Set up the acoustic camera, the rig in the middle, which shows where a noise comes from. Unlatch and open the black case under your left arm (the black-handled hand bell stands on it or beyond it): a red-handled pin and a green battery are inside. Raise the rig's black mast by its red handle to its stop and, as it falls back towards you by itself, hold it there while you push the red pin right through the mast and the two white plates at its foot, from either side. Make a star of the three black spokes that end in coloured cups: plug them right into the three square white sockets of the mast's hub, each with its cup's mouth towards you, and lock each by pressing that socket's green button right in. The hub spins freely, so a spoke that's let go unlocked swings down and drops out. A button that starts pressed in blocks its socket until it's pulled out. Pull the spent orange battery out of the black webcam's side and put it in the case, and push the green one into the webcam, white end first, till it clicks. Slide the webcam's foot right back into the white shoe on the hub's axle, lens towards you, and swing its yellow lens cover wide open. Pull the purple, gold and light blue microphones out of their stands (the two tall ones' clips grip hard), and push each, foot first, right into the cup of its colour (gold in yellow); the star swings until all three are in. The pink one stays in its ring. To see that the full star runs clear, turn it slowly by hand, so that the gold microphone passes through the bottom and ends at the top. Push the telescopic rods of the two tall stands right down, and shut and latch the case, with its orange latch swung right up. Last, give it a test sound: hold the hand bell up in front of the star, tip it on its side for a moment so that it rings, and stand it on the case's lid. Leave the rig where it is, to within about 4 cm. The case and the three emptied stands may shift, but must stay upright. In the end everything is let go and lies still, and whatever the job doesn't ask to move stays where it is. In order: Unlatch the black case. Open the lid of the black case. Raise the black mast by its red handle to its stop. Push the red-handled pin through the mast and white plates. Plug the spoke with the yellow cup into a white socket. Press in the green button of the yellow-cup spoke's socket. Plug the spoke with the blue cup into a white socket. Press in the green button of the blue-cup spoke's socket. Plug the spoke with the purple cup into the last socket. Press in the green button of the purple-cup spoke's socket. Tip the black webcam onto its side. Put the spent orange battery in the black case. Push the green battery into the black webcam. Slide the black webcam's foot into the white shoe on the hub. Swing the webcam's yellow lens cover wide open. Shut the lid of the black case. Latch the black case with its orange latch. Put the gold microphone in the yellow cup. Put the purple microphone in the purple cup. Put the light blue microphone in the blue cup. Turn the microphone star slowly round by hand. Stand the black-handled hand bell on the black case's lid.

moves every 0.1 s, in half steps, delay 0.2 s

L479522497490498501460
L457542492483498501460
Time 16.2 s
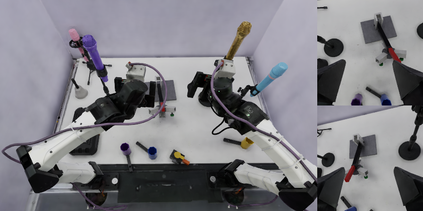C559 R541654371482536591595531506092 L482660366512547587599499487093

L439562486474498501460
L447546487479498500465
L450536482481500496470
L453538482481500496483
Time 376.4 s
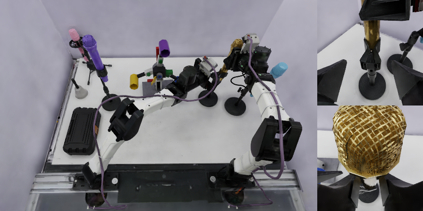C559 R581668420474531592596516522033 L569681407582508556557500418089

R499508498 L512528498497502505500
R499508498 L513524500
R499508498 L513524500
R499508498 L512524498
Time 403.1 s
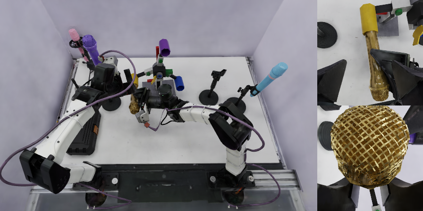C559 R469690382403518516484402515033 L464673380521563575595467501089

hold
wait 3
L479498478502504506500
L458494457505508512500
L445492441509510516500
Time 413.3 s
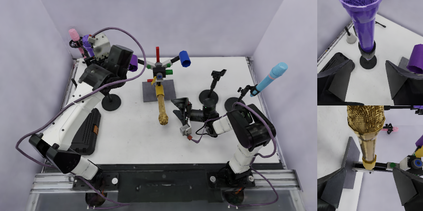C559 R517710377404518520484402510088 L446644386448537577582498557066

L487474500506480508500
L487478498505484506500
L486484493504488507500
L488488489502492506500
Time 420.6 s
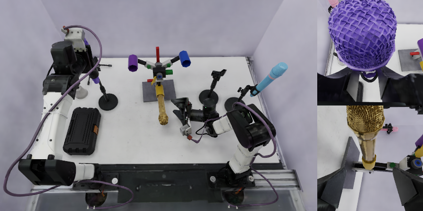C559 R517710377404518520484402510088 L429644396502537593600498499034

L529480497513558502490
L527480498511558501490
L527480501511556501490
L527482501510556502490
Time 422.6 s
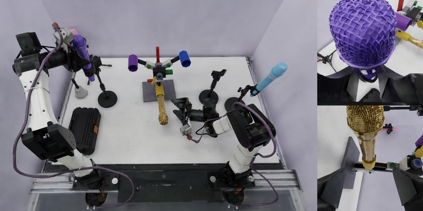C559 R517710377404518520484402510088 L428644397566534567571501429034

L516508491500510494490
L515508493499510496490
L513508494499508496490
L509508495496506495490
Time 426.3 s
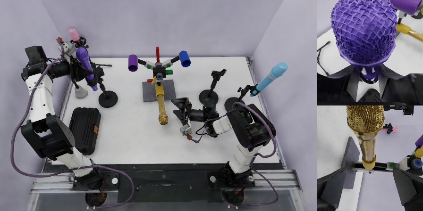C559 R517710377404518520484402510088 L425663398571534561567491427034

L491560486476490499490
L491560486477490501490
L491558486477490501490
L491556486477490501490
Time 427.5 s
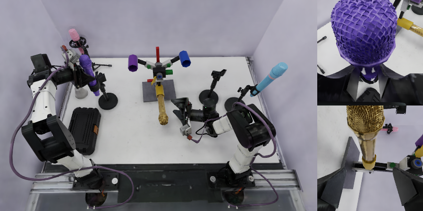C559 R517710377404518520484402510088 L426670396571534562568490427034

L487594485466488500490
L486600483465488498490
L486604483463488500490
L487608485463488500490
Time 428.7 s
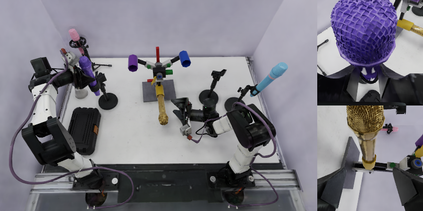C559 R517710377404518520484402510088 L426670396571530563568494427034

L485602492464490501490
L487578498474492503490
L494544505490498503490
L498510513504502502490
L498516513
L498518513
L495518512
L495518512
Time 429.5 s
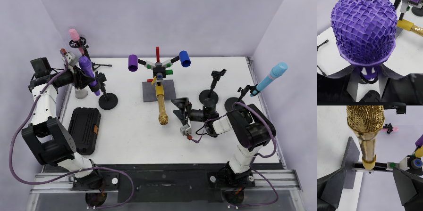C559 R517710377404518520484402510088 L426670396572530563568494427034

L495518512
L495518512
L496518511
L496520511
L496520511
L495520510
L495520510
L495520510
L493520511
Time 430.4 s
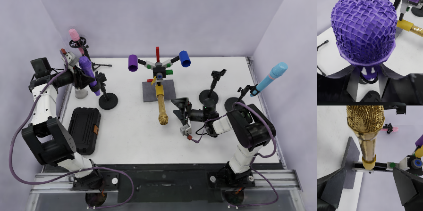C559 R517710377404518520484402510088 L426670396572530563567494426034

L495520512500500503537
L496518511500500503537
L495518512501500504535
L494488515512502508500
L496458514523504512500
L496460514522502510500
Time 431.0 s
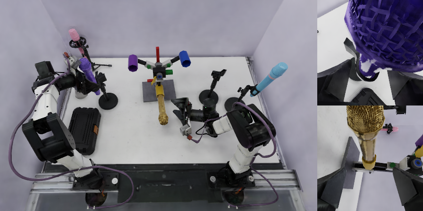C559 R517710377404518520484402510088 L426678395572533561568483428069

L496460514522502510500
L482454497519502510500
L466450479516504507500
L455448459512496505500
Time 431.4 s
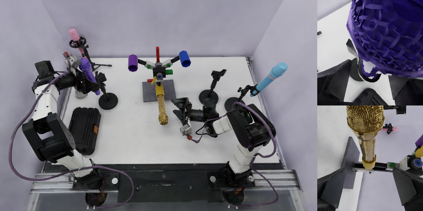C559 R517710377404518520484402510088 L425677396571533562568488428069

L455458441506488500500
L479468441502474496500
L505474454500464494500
L518484466498454494500
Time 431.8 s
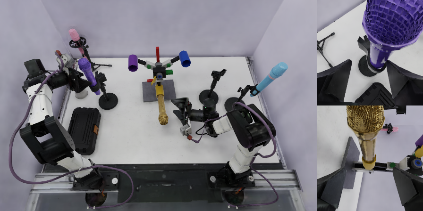C559 R517710377404518520484402510088 L418670393565533568573498431069

L511484485499446496500
L506486498499442496500
L498492501499438496500
L493494501498434494500
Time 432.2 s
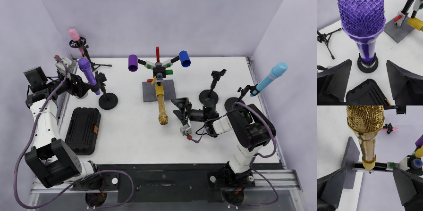C559 R517710377404518520484402510088 L422667386550533580585500447069

L492494499499434496500
L489496499499432496500
L489498499499430496500
L486504502499428496500
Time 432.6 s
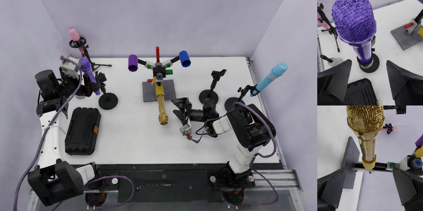C559 R517710377404518520484402510088 L425665385528534590595502470069

L483508501499426496500
L481510503500426497500
L480510501500424497500
L479510502502424499500
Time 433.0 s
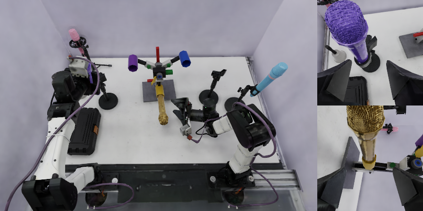C559 R517710377404518520484402510088 L430664385504535594600503495069

L479512502502422499500
L478512505502422499500
L480506504503422500500
L474496501504438499500
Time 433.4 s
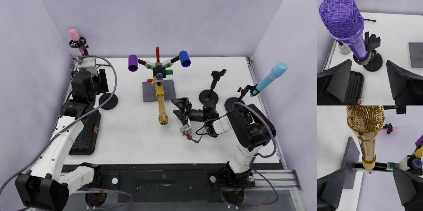C559 R517710377404518520484402510088 L433666386478535591597506522069

L473496496506442500500
L476498494506444500500
L485500494506448500500
L496506495503450500500
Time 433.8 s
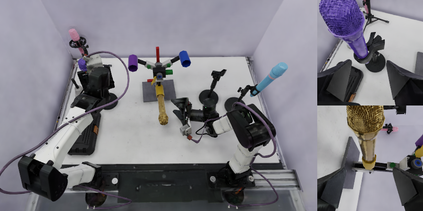C559 R517710377404518520484402510088 L432664387456533583589507545069

L492510494501448502500
L489508491501450502500
L485510489501460504500
L479512484501472504500
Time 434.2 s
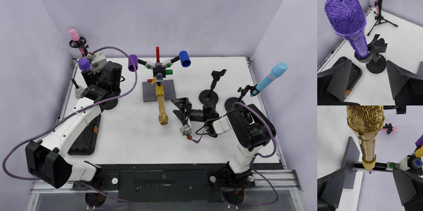C559 R517710377404518520484402510088 L435664388442533574580506560069

L476508484501480504500
L480504488501486504500
L484504493501488504500
L485502494501490504500
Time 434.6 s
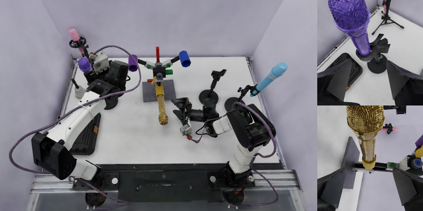C559 R517710377404518520484402510088 L435665387436533570575506566069

L488502495500492503500
L492504499500494503500
L496504501
hold
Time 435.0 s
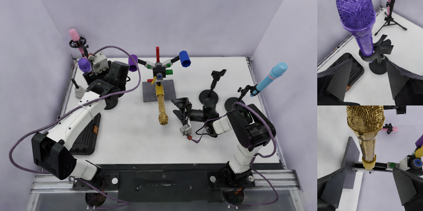C559 R517710377404518520484402510088 L433665386433531568572507569069

hold
hold
hold
hold
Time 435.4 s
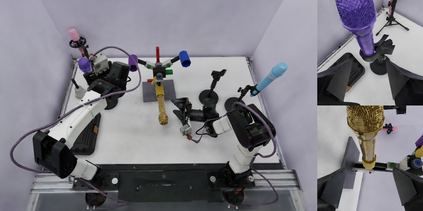C559 R517710377404518520484402510088 L433665386432531567572507569069

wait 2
L485510510507490496500
L470520520515480493500
L473520520515482493500
L467522526513484494500
L471520525510490497500
L468522524507494496500
L474526519
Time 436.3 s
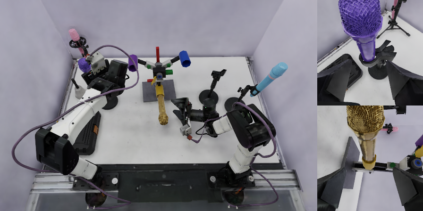C559 R517710377404518520484402510088 L429666390428529563566500575069

L481528518
L489526517
L489530517496504501500
L489532517493504501500
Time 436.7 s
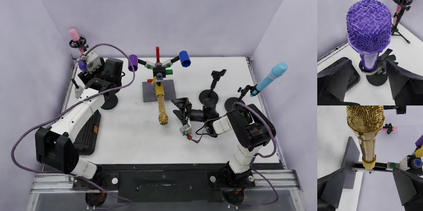C559 R517710377404518520484402510088 L425666392426527562563496578069

L489534517493506501500
L489532517492506499500
L492530515493508498500
L496528511493508498500
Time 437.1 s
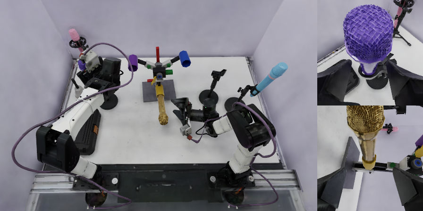C559 R517710377404518520484402510088 L423667394425526561562497578069

L502526509494508500500
L505528506494508500500
L504528505494506500500
L503522503494506500500
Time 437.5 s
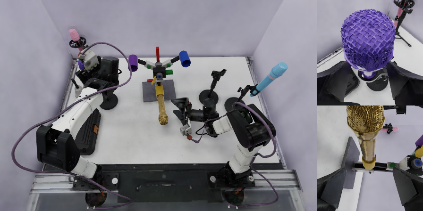C559 R517710377404518520484402510088 L422668395425526561563497578069

L501510504
L500504503
hold
hold
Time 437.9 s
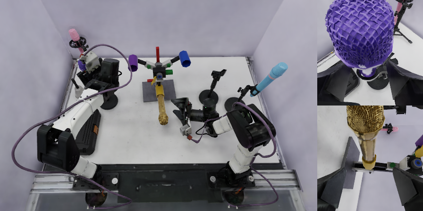C559 R517710377404518520484402510088 L422671395427528562565499576069

hold
hold
hold
L499500498500498500460
L499500498500498500460
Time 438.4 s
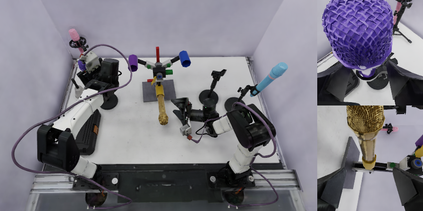C559 R517710377404518520484402510088 L422671395427528563565499576069

L499500498500498500460
L500500500500500500466
L500500500500500500466
L502500499500500500466
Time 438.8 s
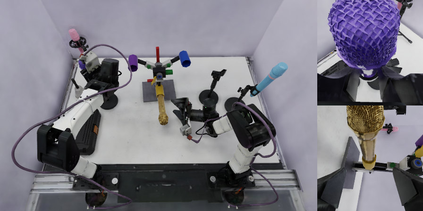C559 R517710377404518520484402510088 L422671395427528562565499576034

R503470495491506502500 L500492500500504500490
R508442488484510506500 L498484501500508500490
R510414481477514509500 L497476503500512500490
R510426484481512508500 L500476503500512500490
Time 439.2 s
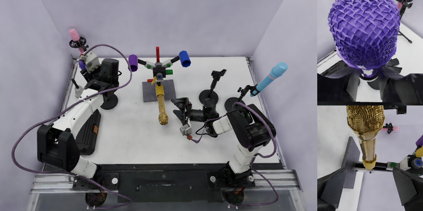C559 R518708377404518521485402513088 L422671395427528562565499576034

R509440479471512506500 L500476503502518499490
R508456478461514504500 L500478500503522500490
R509444474457516505500 L498478501503528500490
R506442482471512506500 L501476502503524500490
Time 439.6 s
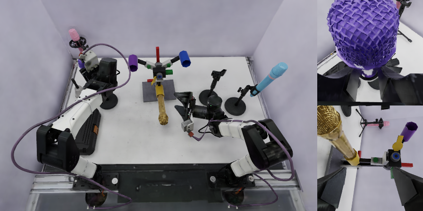C559 R519695375405515526491402520088 L421671396430529565568500573034

R502432487471514509500 L502476506504526502490
R499436490467514507500 L504476507504528502490
R498424486462516508500 L504476507506532500490
R477410488465518514500 L505474509504534502490
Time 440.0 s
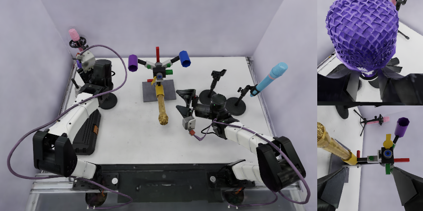C559 R520685372406515530496405532088 L420671396436530571574500567034

R456416495463518515500 L505474509504534502490
R443440501460518515500 L508474509505534503490
R435458513462518514500 L509474508507536502490
R432466521468520514500 L511474509507536502490
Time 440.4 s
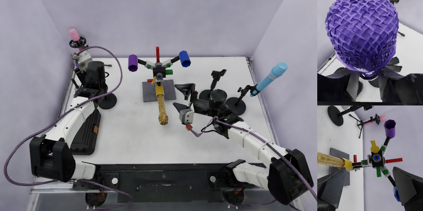C559 R513671369406512532504410544088 L419671397445531577581500558034

R423466526472520516500 L511474509507536502490
R444470521480518514500 L512474508507530502490
R443456522483518517500 L513474510508530504490
R441446523486518520500 L513474510508530504490
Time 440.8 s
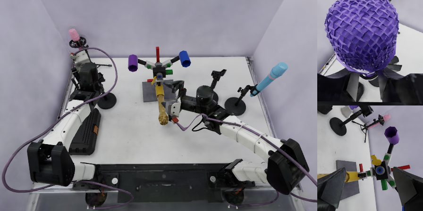C559 R501669370407514535509418557088 L417671397454532583587499549034

R421434525485518523500 L513474510508534504490
R437444519488514520500 L515474508507528502490
R439446520488514520500 L516474507508530504490
R437442522487516522500 L516474507508530504490
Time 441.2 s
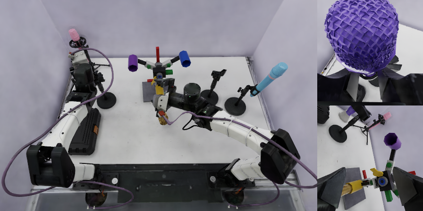C559 R491666372409513539517424563088 L417671398462532587591499541034

R420432523487516524500 L516474507508534504490
R435442513490512522500 L518474506508530504490
R441448513488514520500 L518474506510532502490
R439448518486516520500 L519474507510532502490
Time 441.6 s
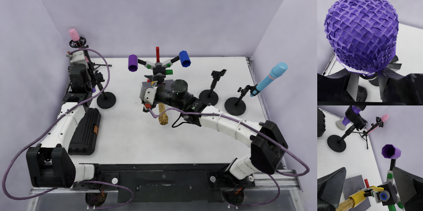C559 R480662374410510543525430567088 L416671399469532590595499532034

R420438520484516524500 L518474509510536502490
R437450512487512519500 L519474507510530502490
R438464513483512520500 L521474509510532502490
R436470517480514520500 L521474509510534502490
